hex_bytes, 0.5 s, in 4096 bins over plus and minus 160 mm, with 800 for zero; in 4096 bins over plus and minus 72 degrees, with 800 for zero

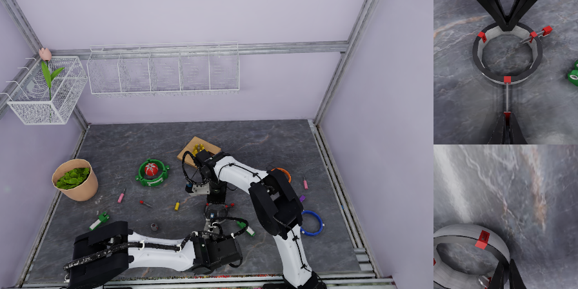R -2 866 427, 0 100 0, 12 0 99, 7. L -19 863 294, 8 74 67, 99 0 -12, 7. Camera 888, 0 78 63, 100 1 0

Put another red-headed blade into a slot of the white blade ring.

8008008008017FD805FFF8257F381F800800800FFF
